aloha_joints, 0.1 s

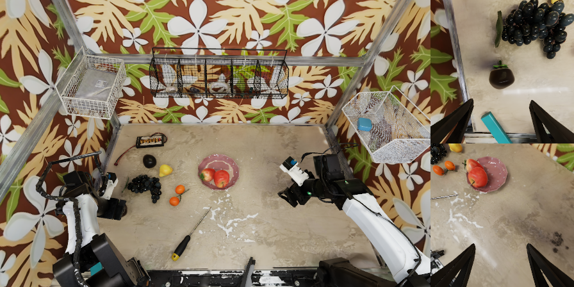R joints 8 66 52 -44 -20 -28, 277 -205 169, 43 40 -81, 67 -74 -1, 83. L joints 36 74 50 -50 9 42, 227 438 107, 31 2 -95, -13 -99 -6, 91. Camera -96 72 885, 63 -2 -78, -1 -100 1
[0.624, 1.290, 0.877, -0.868, 0.162, 0.728, 0.94, 0.143, 1.147, 0.912, -0.770, -0.343, -0.492, 0.87]

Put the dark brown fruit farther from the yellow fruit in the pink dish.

[0.617, 1.309, 0.862, -0.833, 0.157, 0.718, 0.96, 0.143, 1.147, 0.912, -0.770, -0.343, -0.492, 0.87]
